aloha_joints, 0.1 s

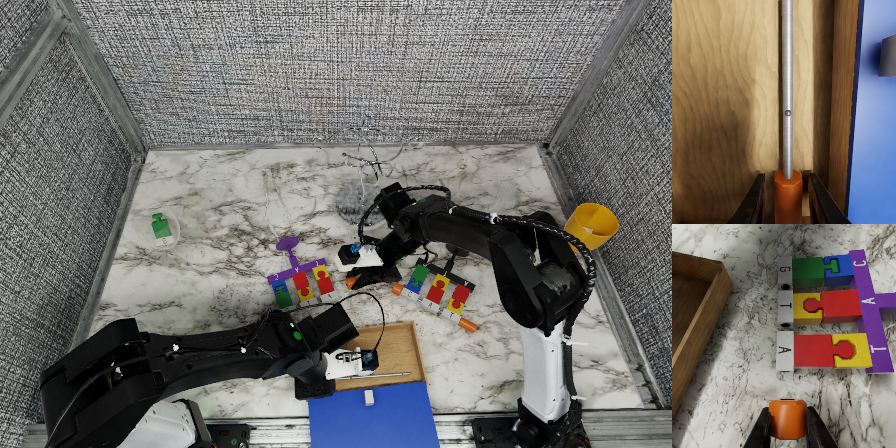R joints 29 121 82 -42 -45 -77, 305 1 48, -24 67 -71, 94 34 0, 23. L joints -61 84 40 -34 6 25, 111 68 22, 1 -22 -98, -100 -6 0, 29. Camera -92 49 844, 57 -1 -82, -2 -100 0
[-1.060, 1.466, 0.706, -0.599, 0.105, 0.436, 0.31, 0.509, 2.103, 1.428, -0.726, -0.778, -1.341, 0.25]

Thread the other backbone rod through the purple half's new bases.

[-1.060, 1.466, 0.705, -0.599, 0.105, 0.436, 0.26, 0.509, 2.103, 1.428, -0.726, -0.777, -1.341, 0.00]
